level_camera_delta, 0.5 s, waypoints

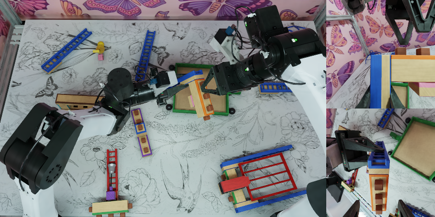R 121 620 329, -56 82 10, 79 49 38, 55. L 59 677 378, 96 -1 27, 26 31 -91, 23. Camera 866, 0 92 40, 100 0 0

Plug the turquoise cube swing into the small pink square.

R482526502500500500500 L500500500500500500477
